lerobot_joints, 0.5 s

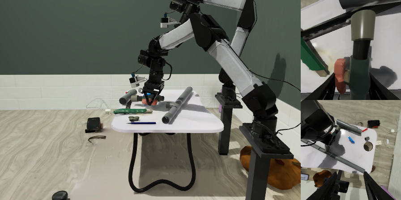R joints -14 75 89 -82 -8 -28, 264 -271 278, 40 5 -91, 25 -97 6, 63. L joints -43 136 113 -59 -3 -29, 366 -103 34, 14 -7 -99, -24 -97 3, 64. Camera 294 938 319, 7 -96 -26, -100 -8 0
{"right_j1.pos": -14.4, "right_j2.pos": 74.7, "right_j3.pos": 88.7, "right_j4.pos": -81.6, "right_j5.pos": -8.3, "right_j6.pos": -27.8, "right_grip.pos": 66, "left_j1.pos": -43.4, "left_j2.pos": 135.7, "left_j3.pos": 113.3, "left_j4.pos": -59.2, "left_j5.pos": -2.7, "left_j6.pos": -29.4, "left_grip.pos": 68}

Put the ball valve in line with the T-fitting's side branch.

{"right_j1.pos": -14.4, "right_j2.pos": 74.7, "right_j3.pos": 88.7, "right_j4.pos": -81.6, "right_j5.pos": -8.3, "right_j6.pos": -27.8, "right_grip.pos": 66, "left_j1.pos": -43.8, "left_j2.pos": 135.7, "left_j3.pos": 112.3, "left_j4.pos": -57.1, "left_j5.pos": -5.0, "left_j6.pos": -30.0, "left_grip.pos": 24}
